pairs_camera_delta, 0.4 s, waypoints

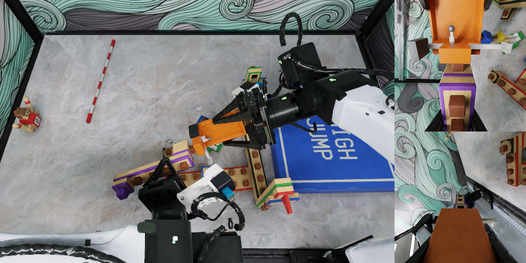R 52 -2 544, -93 32 17, 35 69 63, 62. L -54 72 525, -9 -63 77, 36 70 62, 31. Camera 717, 0 -45 -89

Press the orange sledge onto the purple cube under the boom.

R: position x=+1 y=+2 z=+3 rotation rx=+0.3 ry=-0.2 rz=-0.2 grip=-14 | L: position x=+0 y=+0 z=+0 rotation rx=+0.3 ry=+0.0 rz=+0.0 grip=-13
